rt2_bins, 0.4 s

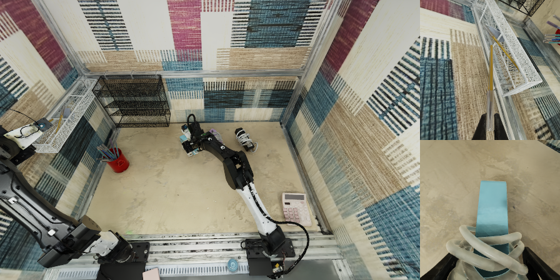R 540 54 47, 47 41 -78, 62 -78 -3, 72. L 247 515 478, 77 43 -48, -29 -44 -85, 8. Camera -113 -55 890, 63 -1 -78, -3 -100 -1

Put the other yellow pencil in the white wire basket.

0 128 125 135 127 126 124 165 126 154 108 123 142 136 255
